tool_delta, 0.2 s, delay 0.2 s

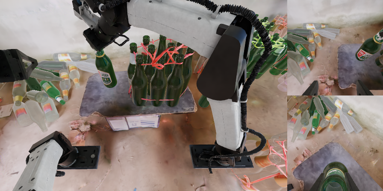R -185 283 429, -58 69 44, 60 0 80, 30. L -334 228 267, -4 58 81, 100 0 5, 56. Camera 543, -2 83 56, 100 3 0

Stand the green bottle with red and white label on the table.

R482506522499496501470 L500500500500500500499
